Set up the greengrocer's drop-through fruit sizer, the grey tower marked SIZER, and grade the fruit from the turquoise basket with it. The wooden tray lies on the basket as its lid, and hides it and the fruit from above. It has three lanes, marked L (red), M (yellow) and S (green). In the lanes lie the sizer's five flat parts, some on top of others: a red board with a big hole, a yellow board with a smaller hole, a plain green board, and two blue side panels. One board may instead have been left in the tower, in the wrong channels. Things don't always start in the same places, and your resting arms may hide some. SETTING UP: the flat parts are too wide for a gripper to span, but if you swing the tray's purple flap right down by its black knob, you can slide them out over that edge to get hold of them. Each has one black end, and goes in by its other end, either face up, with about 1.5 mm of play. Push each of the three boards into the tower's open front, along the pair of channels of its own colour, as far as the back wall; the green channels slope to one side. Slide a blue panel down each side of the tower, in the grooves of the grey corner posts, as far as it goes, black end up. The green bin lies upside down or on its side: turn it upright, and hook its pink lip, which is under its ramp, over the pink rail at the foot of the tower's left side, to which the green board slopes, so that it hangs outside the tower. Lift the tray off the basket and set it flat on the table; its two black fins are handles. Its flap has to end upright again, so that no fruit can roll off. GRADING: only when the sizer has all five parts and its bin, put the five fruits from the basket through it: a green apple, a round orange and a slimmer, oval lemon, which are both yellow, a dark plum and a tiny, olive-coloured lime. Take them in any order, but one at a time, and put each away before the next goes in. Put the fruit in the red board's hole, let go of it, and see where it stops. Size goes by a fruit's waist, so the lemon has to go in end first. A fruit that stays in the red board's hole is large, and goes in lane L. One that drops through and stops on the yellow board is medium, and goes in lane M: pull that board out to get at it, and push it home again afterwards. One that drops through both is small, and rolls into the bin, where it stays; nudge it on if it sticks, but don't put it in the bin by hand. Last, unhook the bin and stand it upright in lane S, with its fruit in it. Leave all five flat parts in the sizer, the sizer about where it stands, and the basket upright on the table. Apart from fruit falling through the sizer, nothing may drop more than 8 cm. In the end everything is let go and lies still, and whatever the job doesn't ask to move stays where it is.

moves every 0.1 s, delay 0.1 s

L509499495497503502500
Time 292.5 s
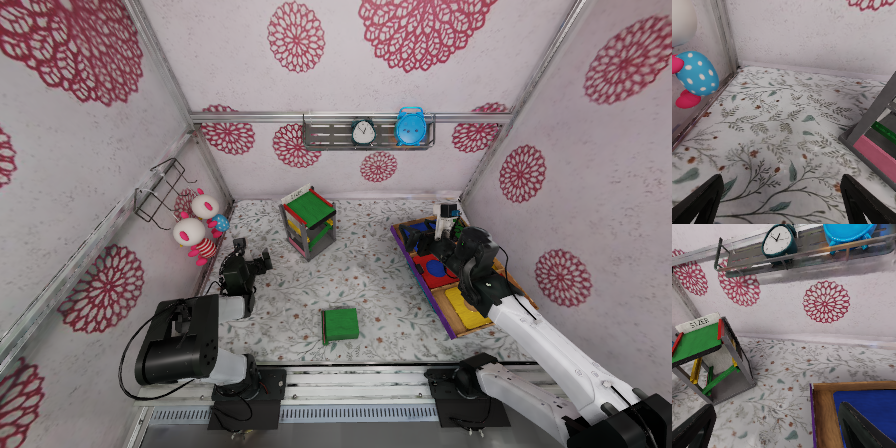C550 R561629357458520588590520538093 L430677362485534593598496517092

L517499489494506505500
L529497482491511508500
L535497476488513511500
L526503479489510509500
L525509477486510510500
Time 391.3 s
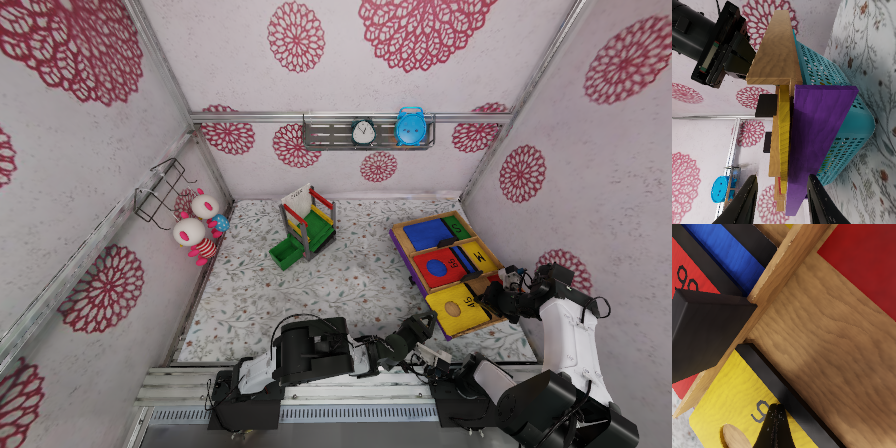C550 R611670317475587542578544456000 L577671305581500559500600500040

R512482505
R518486508
R519493507501499498500
R514494507502498498500
R513492508503498497500
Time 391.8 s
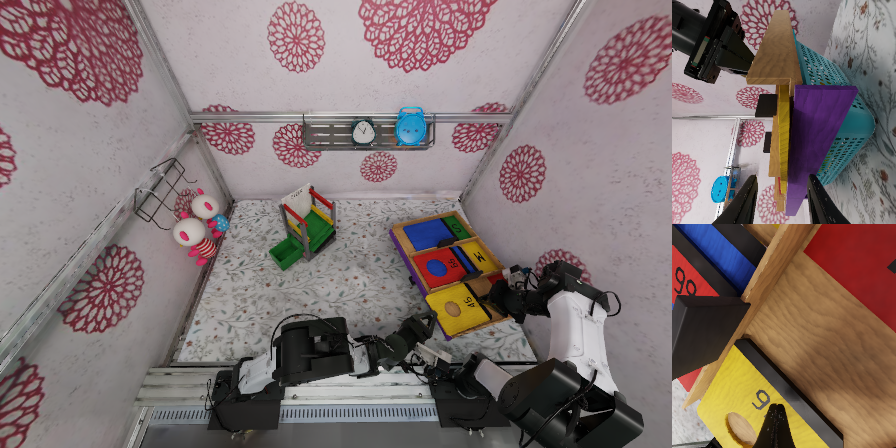C550 R612668315472588538576544452000 L577671305581500559500600500040

R515492507503499497500
R517493508503499497500
R518494508503499498500
R517494508503498497500
R515493507503498497500
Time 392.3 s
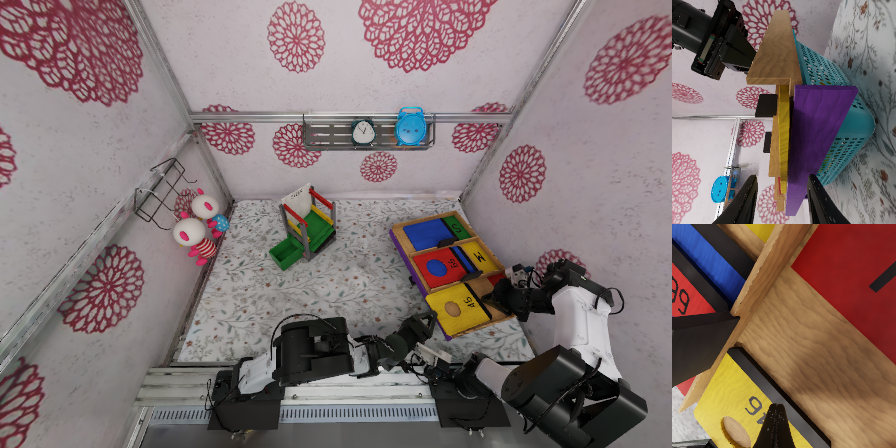C550 R615669316471589536576544452000 L577671305581500559500600500040

R512492507504498496500
R510492506504499497500
R509492506504499497500
R509492506503500497500
R508492506503499497500
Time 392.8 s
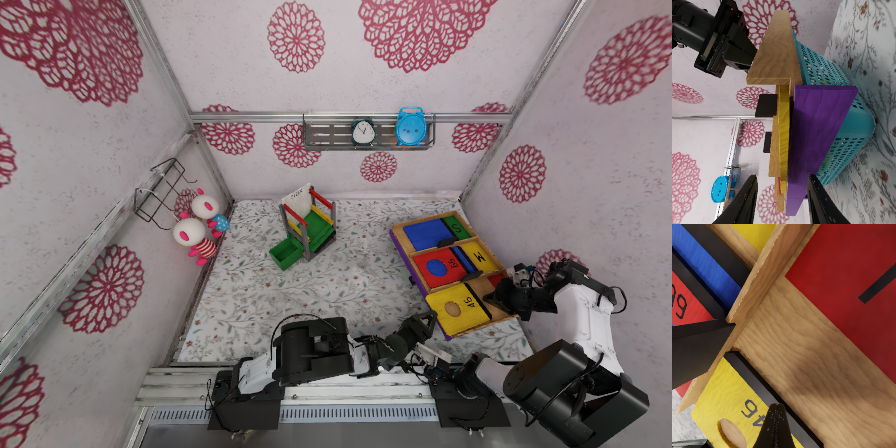C550 R616669317471589536576544453000 L577671305581500559500600500040

R507494505503500497500
R504497503
R502499502
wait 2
R501506501
R501513501
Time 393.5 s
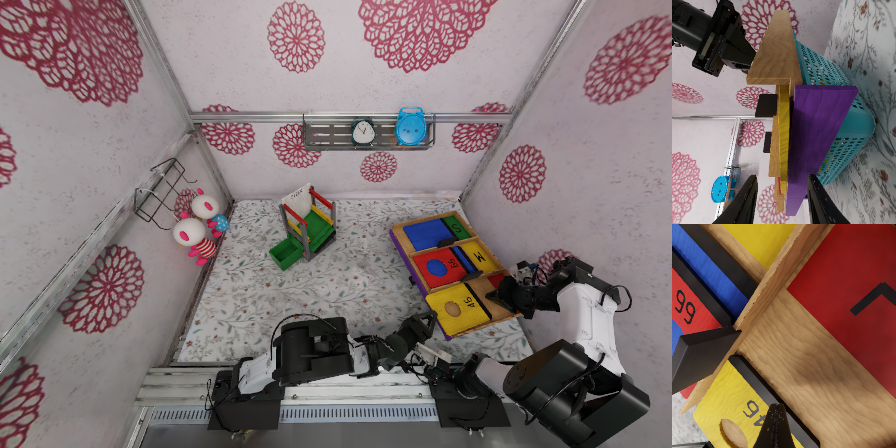C550 R618667318473588538577544454000 L577671305581500559500600500040

R500520501
R499526500
R499520500
R500512501
R500508500
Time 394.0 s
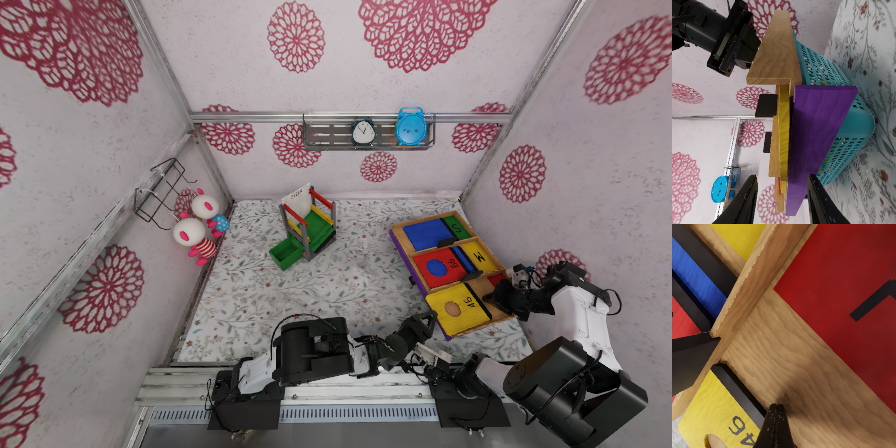C550 R618672318473588538578543454000 L577671305581500559500600500040

R500508500
R495508499
R490508497
R485509495
R481509493
R482509492497500503500
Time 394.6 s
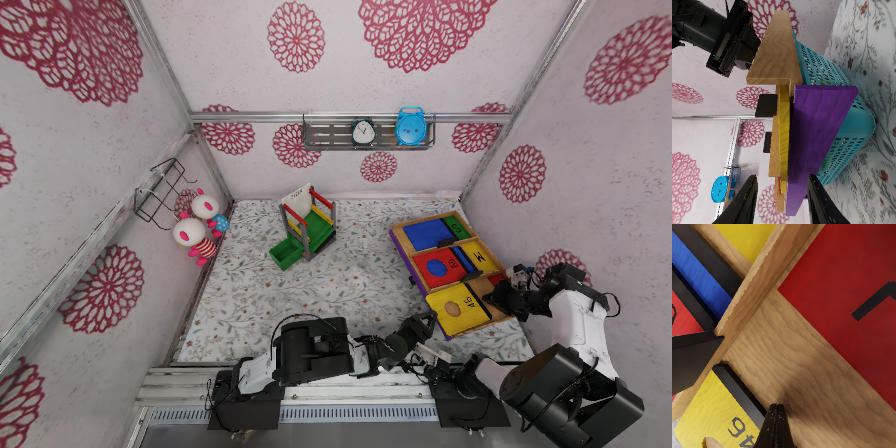C550 R618672318476588541579543456000 L577671305581500559500600500040

R482509491495500504500
R482509489494501505500
R480509488494501505500
R482509488494501505500
R482510487494501505500
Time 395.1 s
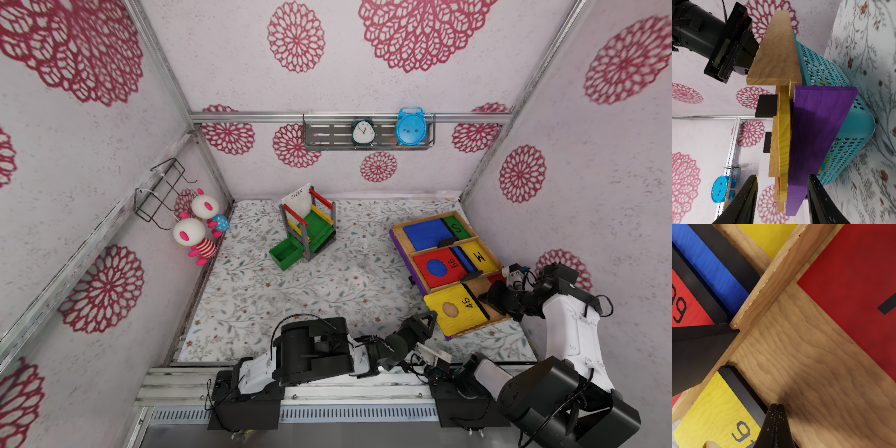C550 R615672319477587543580542457000 L577671305581500559500600500040

R482510486494501505500
R480510486494501505500
R480510485493501505500
R482510486493501506500
R486510486492501506500
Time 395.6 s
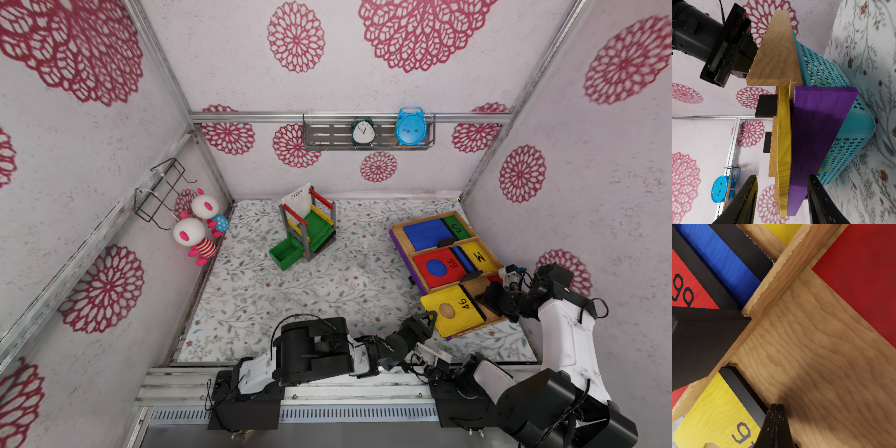C550 R612672318477587544580542458000 L577671305581500559500600500040

R487510487492501506500
R487510487493501506500
R487510487493500505500
R487510487493500505500
R488510487493500505500
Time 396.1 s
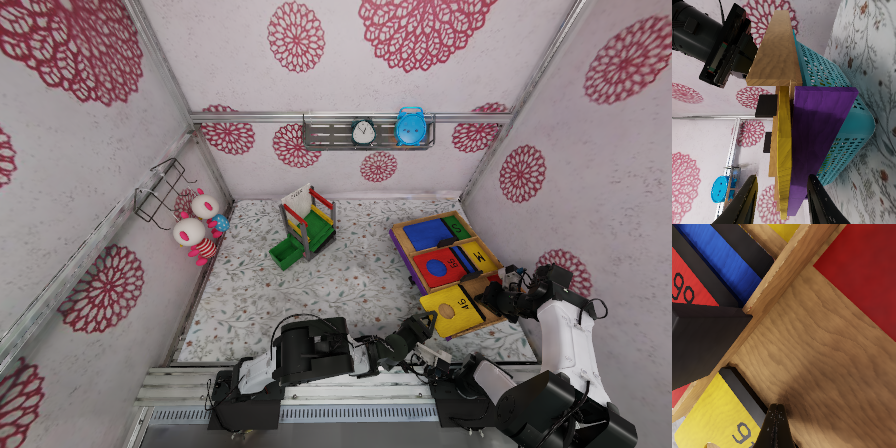C550 R612672318477587544580543457000 L577671305581500559500600500040

R489510488493500505500
R490510488493500505500
R490510488493500505500
R490510488493500505500 L500500500500500500460
R490510488493500505500 L500500500500500500460
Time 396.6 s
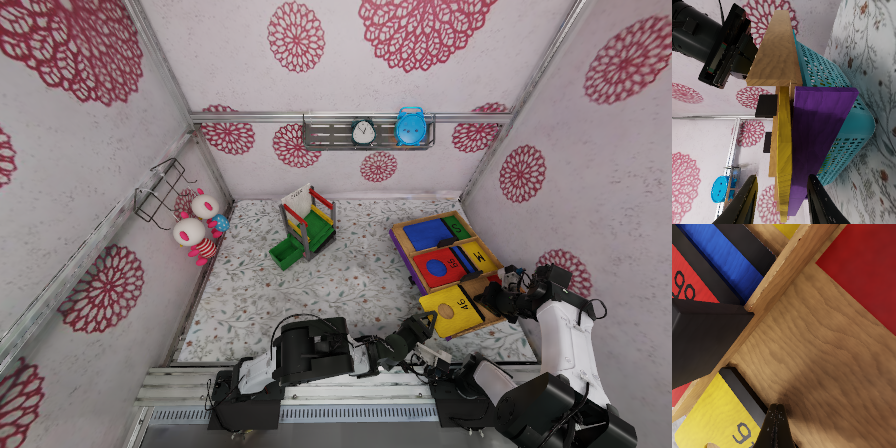C550 R611672318477587544580543457000 L577671305581500559500600500040

R490510488493500505500 L500500500500500500482
R490510488493500505500 L500500500500500500494
R490510488493500505500 L500500500500500500494
R490510488493500505500 L500500500500500500494
R490510488493500505500
R490510488493500505500
R490510488493500505500
R490510488493500505500
R490510488493500505500
R490509488493500505500
R490509488493500505500
R490510488493500505500
R498499494496500503500 L495480498500500499494
R506488500500500500500 L489461496500500498494
R509466500 L484449493
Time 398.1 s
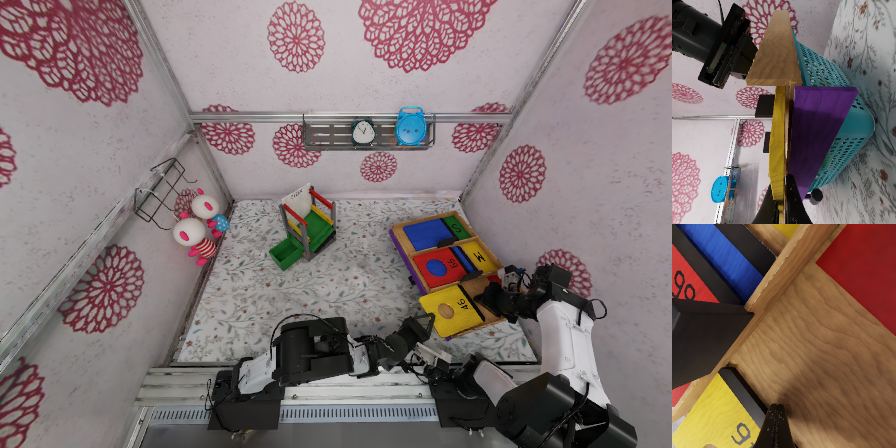C550 R611672318477587544579543457000 L576671305581501559499600500006

R512445502 L483440491500500497494
R501444505505497502540 L477448494500501497494
R485457503505494508540 L469464498500502500494
R473475499504492513525 L469480500499502503494
R469483500504492515500 L467488506499504502494
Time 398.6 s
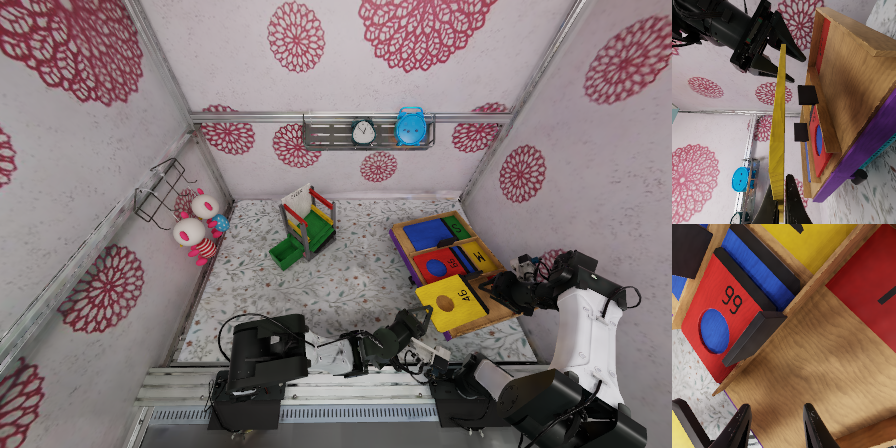C550 R611658317472586542578546457040 L567651304581498559502600501006

R468483505507491515500 L464490510500505500494
R465484507509491515500 L460491512500507498494
R465485508510491516500 L460492510500508498494
R464487507509491517500 L462490508500510497494
R464487506509492517500 L463490505501511497494
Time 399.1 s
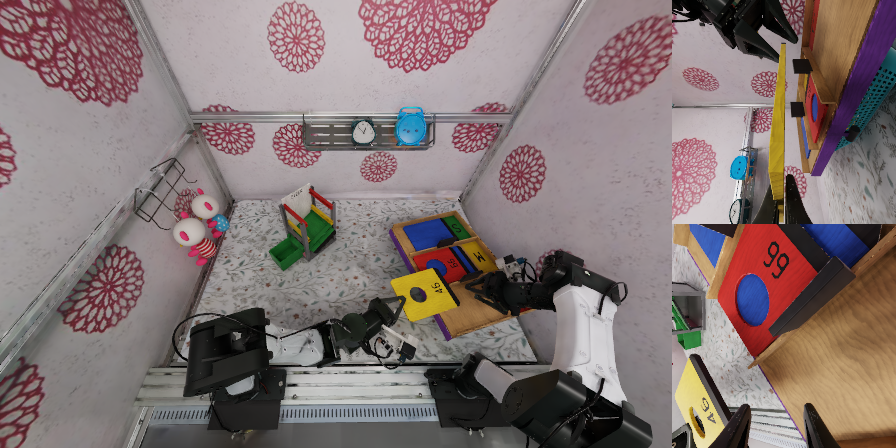C550 R599655317452579539571561465040 L550652310582502557498600500006

R463486506510492518500 L464491505500511498494
R463486506510493518500 L464492504500512498494
R464485507510493518500 L465493503500512499494
R465484508510494518500 L465496503499513500494
R466483509511494518500 L465499501499513501494
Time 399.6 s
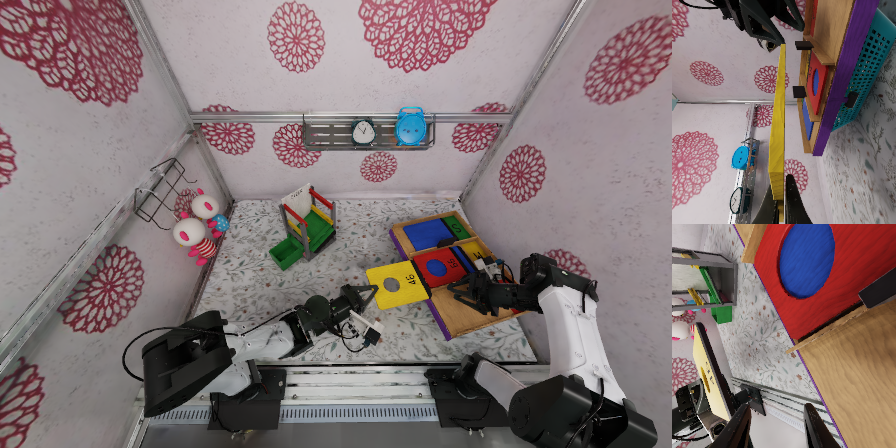C550 R586655316434567535562574474040 L534650317585501552499600500006

R467483509511495518500 L466500501499513501494
R467482509511495518500 L466500499498514501494
R467482510511495519500 L466501499498514501494
R468481510511494519500 L467501498498514501494
R468481511511494519500 L468499499499515501494
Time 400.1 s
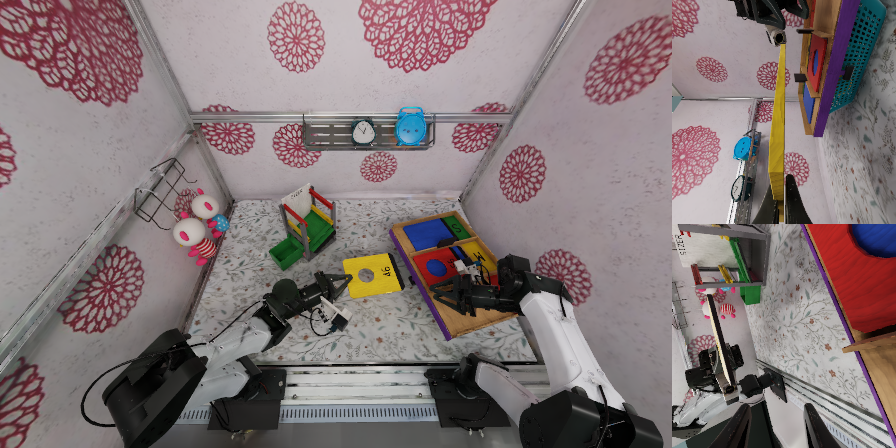C550 R572654315419551530547586481040 L517649323589500546500600500006

R469479511511494519500 L469497501499516501494
R468479511511494520500 L469494502500516501494
R478478511510497516500 L483493497500514500494
R476476512511496517500 L497494492501512500494
R474474512512495517500 L505497490500510500494
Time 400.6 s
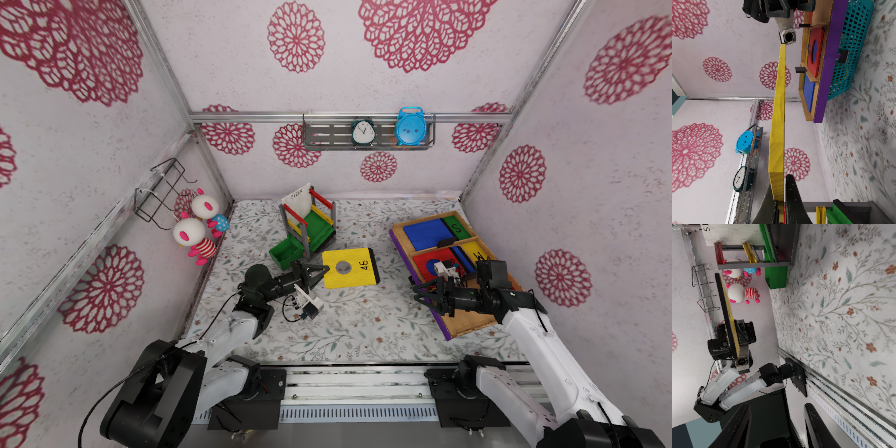C550 R560654314409533524531594485040 L501647329592500540500600500006

R471475509512493517500 L505497492500507500494
R480472510512495514500 L504497496500504500494
R484468512514496513500 L503496498
R485468510515496511500 L503496499
R484473506513495510500 L502498500
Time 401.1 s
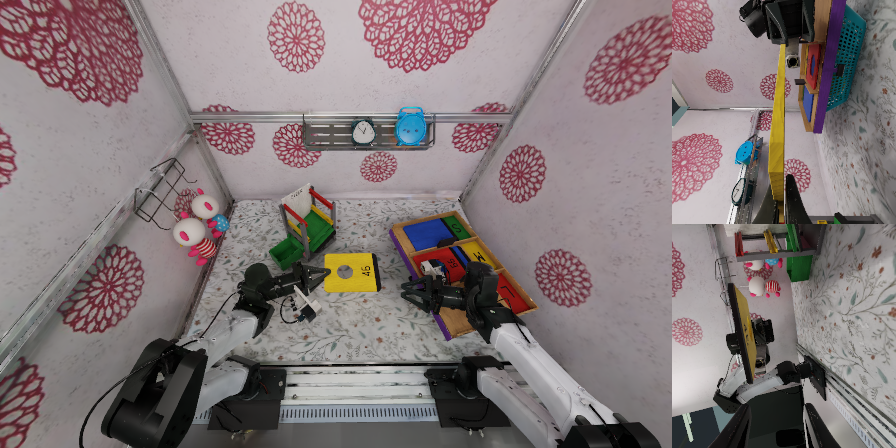C550 R550654316404517520514598487040 L502647327595500532500600500006

R487474505513496509500
R489475504513497508500
R490476504514498508500
R491478504513499507500
R491479504513499507500
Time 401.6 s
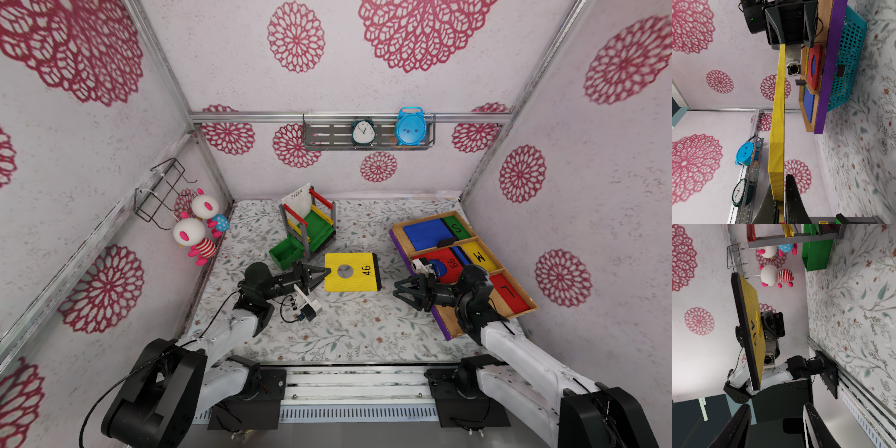C550 R546652316402509515507599489040 L502646327595500532500600500006

R494479504513500506500
R496480504513501505500
R499481504512501504500
R500482504511501503500
R500485504510501502500
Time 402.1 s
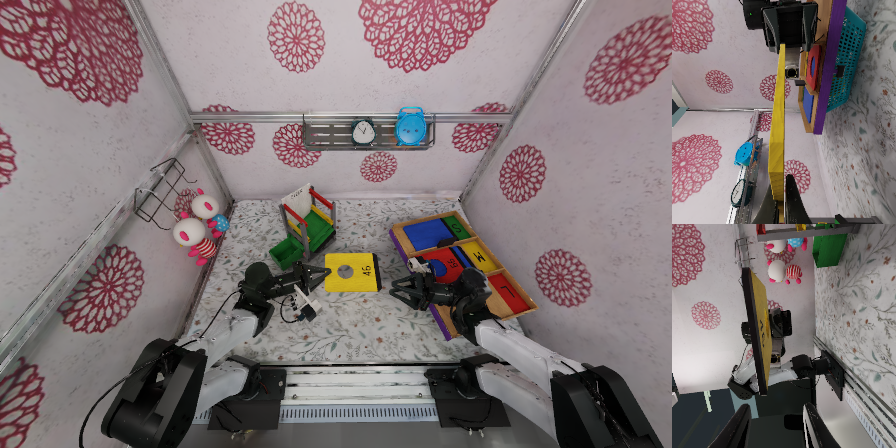C550 R543651316401504513503600491040 L502647327595501532500600499006

R500486503509501502500
R500487503509501502500
R500489503507501502500
R500492502505501501500
R500495502
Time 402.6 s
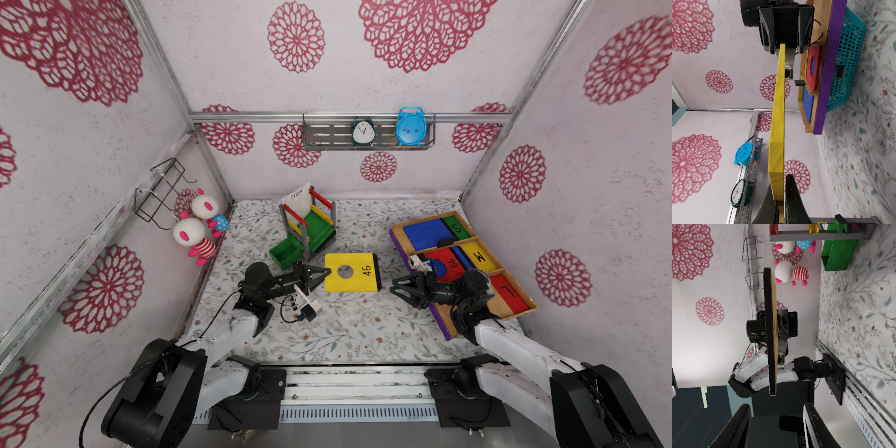C550 R543648317401501514501600498040 L502647327595501532500600499006

R500497502
R500497501
R500498501
hold
hold
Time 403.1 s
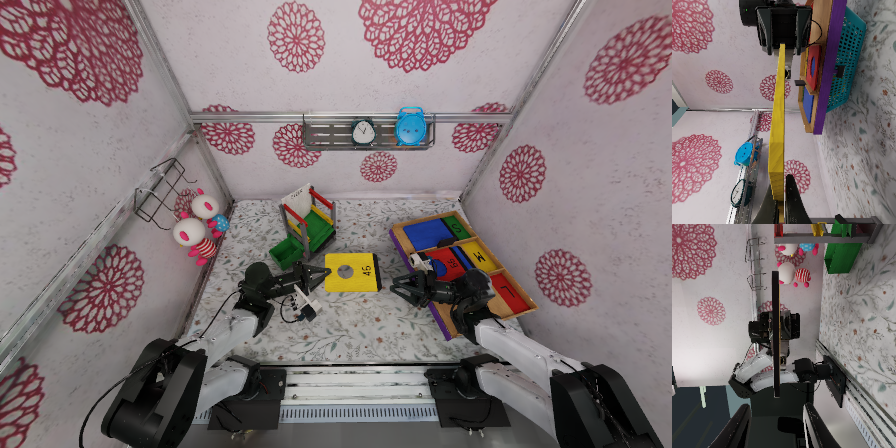C550 R543647317401500514500600499040 L502647327595501532500600499006

hold
R492499502
R485499504
R486500503
R487503506
R487504507
R486503507
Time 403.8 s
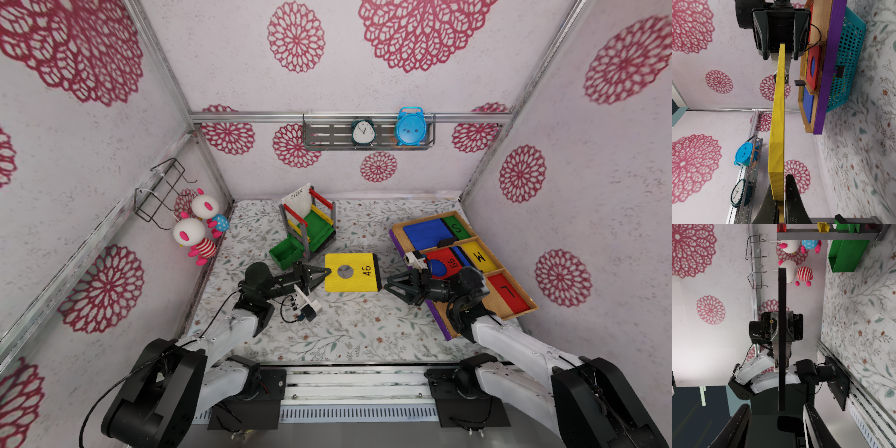C550 R538646318401500513500600500040 L502647327595501532500600499006

R490502506
R492501505501501501500
R492501504
R491500503
R491499503
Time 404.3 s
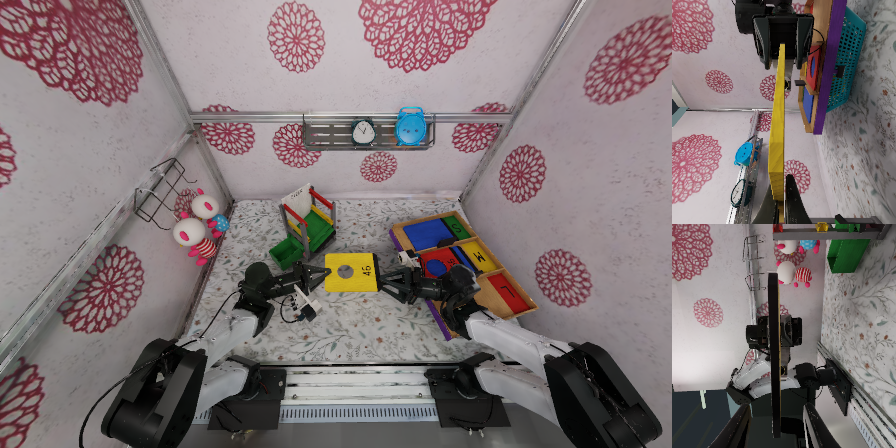C550 R534647319401501514501600499040 L502647327595501532500600499006

R491497504
R492499503
R495500503
R498501501
hold
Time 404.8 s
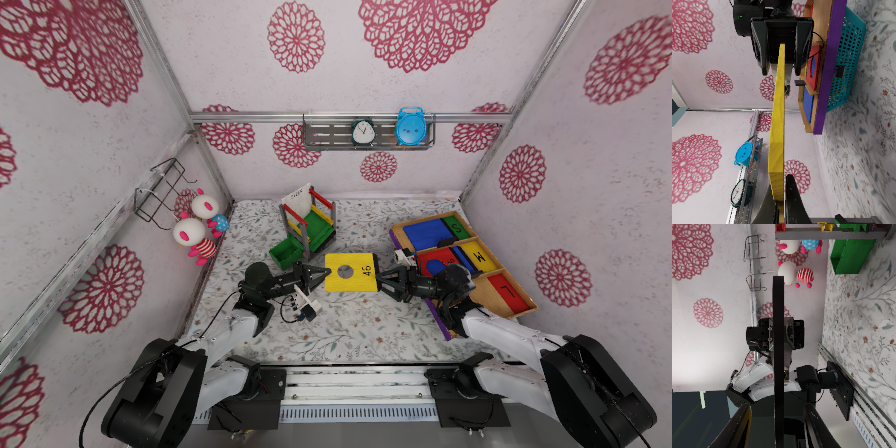C550 R532646320401500514500600500040 L502647327595501532500600499006

hold
R499501500500500500460
R499501500499500500460
R499501500499500500484
R499501500499500500495
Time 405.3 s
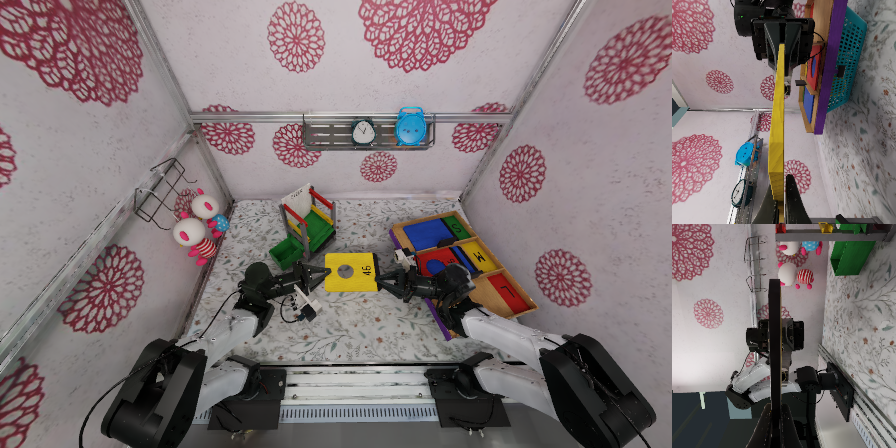C550 R532646320401500514500600500006 L502646327595500532500600500006

R499501500500500500495
R499501500500500500495
hold
hold
hold
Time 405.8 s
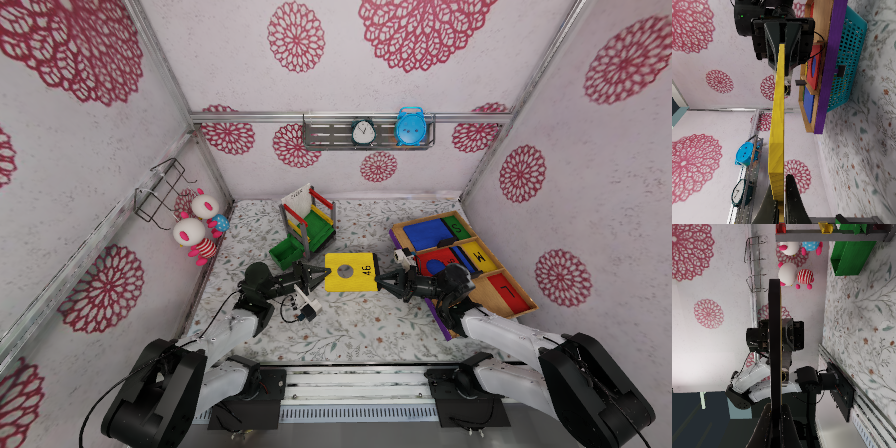C550 R532646320401500514500600500006 L502646327595500532500600500006

hold
L500500500500500500534
L500500500500500500534
L500501500500500500524
hold
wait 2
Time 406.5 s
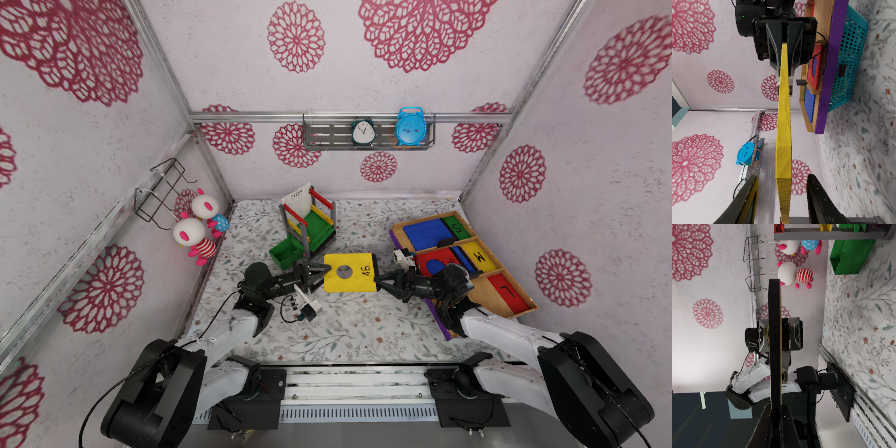C550 R531647320401500514500600499006 L502646327595500532500600500039

L500502500
hold
L489500492
L478497485
L470496481499494501500
L467501481496489501500
R497503504499504499495 L474506489494483501500
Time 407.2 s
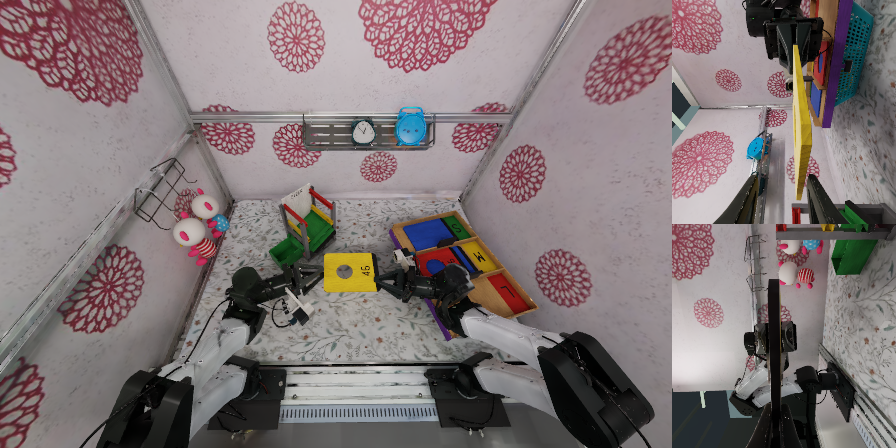C550 R531646320401500514500600500006 L497642324594498535501600505039

R495506508498509498495 L478512498492479501500
R491508515498515497495 L481519507489475501500
R489510519499520496495 L480522512488472501500
R489512524499524496495 L479521513489470501500
R491512529499527495495 L477521515490468501500
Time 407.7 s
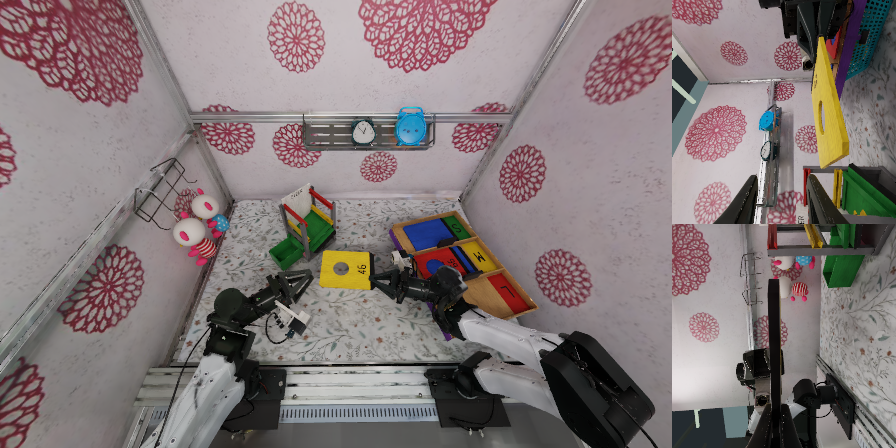C550 R527649322403503525503600498006 L489636319582493556502600509039

R492513532499529495495 L480524515490475502500
R492514534498530495495 L484527515490482503500
R492513535498530495495 L487525514492488503500
R493509536499530495495 L492520509494493503500
R494507536500531496495 L495516505496496502500
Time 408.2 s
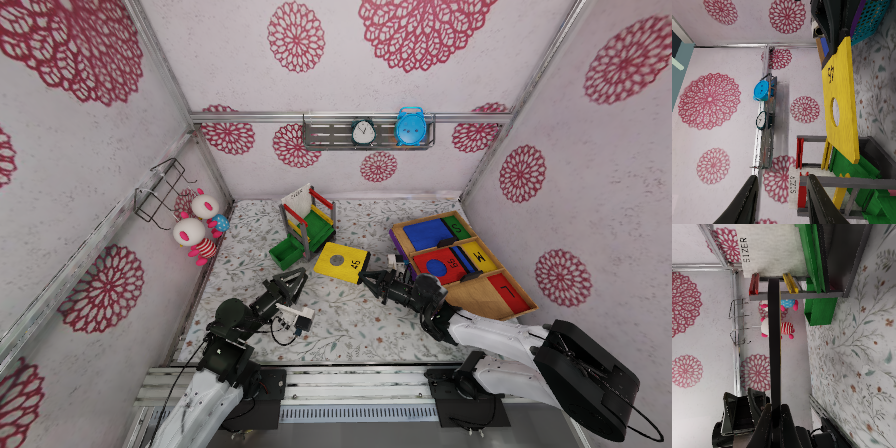C550 R521655330415512551509599493006 L485638321568496573502600504039

R494508535500531496495 L497514504497497502500
R493513534501529499495 L498512502497498502500
R494514533502527501495 L499506501
R497510528503522504495 L500502500
R497503523506515508495
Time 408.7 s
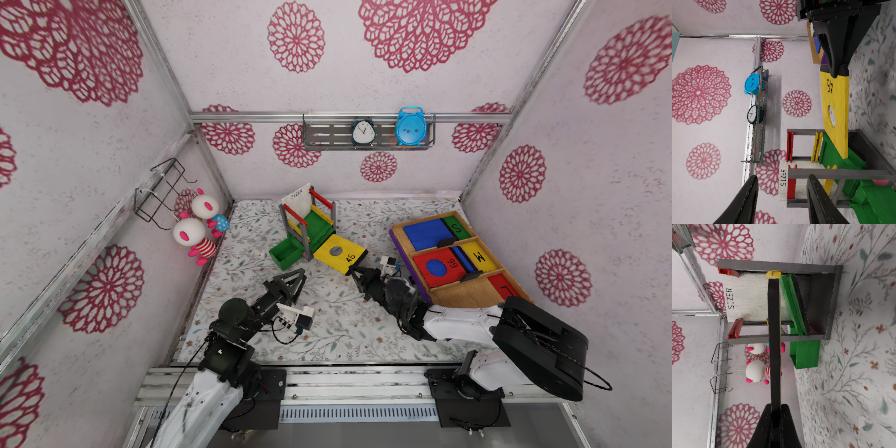C550 R516664340436519574516598489006 L484642322566500575500600500039

R496495518508510511495
R494494515509506512495
R494493511508503512495
R493491508508502511495
R494490507508501510495
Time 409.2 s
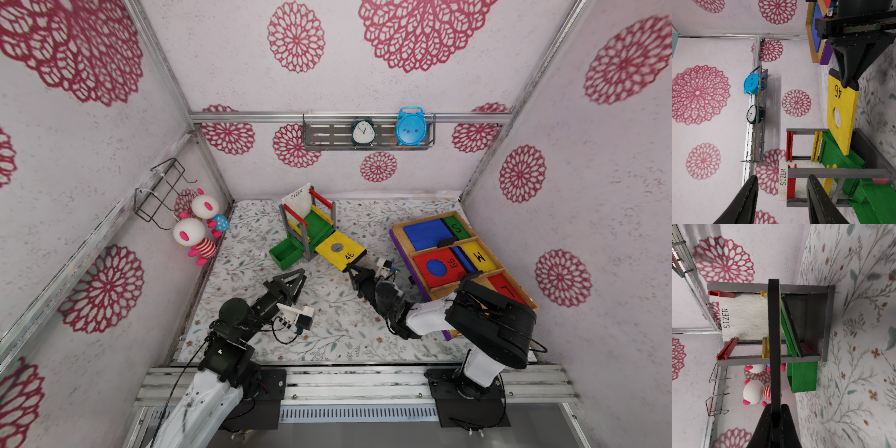C550 R514670346443512581511599493006 L484642322566500576500600500039

R494491507507501509495
R494494506506501508495
R495496506506501507495
R497495504505501506495
R498495503504501505495
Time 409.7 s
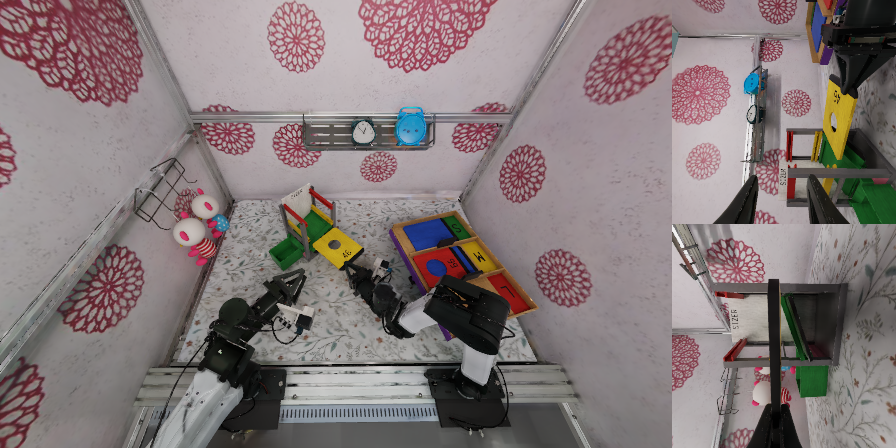C550 R512670348442504582504600498006 L484642322566500576500600500039

R499493501503501504495
R499494501503500503495
R499497501
R499498501
hold
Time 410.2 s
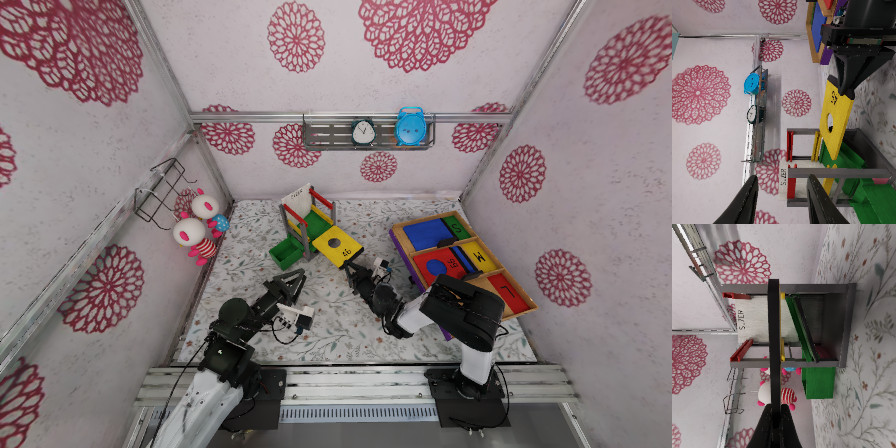C550 R512669348443500582501600500006 L484642322566500576500600500039

hold
hold
hold
hold
hold
